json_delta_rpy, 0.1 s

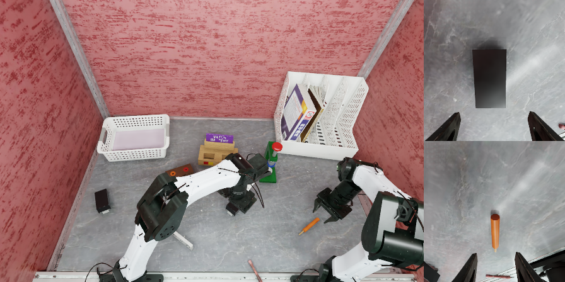R 218 -339 65, -14 21 -97, -82 -57 -1, 47. L 256 -33 82, 6 -5 -100, -66 -75 0, 77. Camera -128 71 884, 64 -2 -77, 0 -100 2

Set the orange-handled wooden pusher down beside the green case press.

{"right": {"position": {"x": 3.0, "y": 0.5, "z": -7.4}, "rotation": {"roll": -0.1, "pitch": -0.3, "yaw": 0.0}}}
